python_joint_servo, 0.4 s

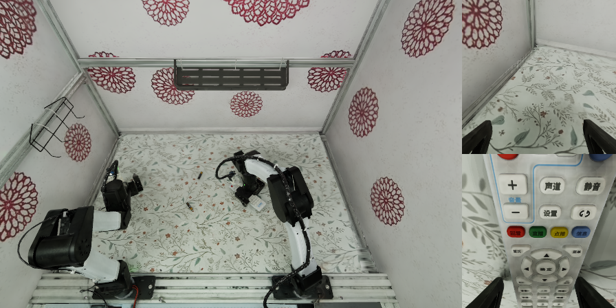R joints 26 125 91 -66 1 -21, 339 -147 17, -10 -9 -99, 73 -68 -1, 76. L joints 7 90 22 48 -17 -5, 380 395 101, 87 38 -33, 40 -92 0, 93. Camera -127 -62 887, 64 0 -77, 0 -100 0
right.servo_j([0.447, 2.174, 1.592, -1.156, 0.023, -0.363])
right.gripper.move(0.076)
left.servo_j([0.123, 1.578, 0.383, 0.842, -0.292, -0.093])
left.gripper.move(0.093)

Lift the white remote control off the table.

right.servo_j([0.447, 2.174, 1.591, -1.155, 0.023, -0.363])
right.gripper.move(0.036)
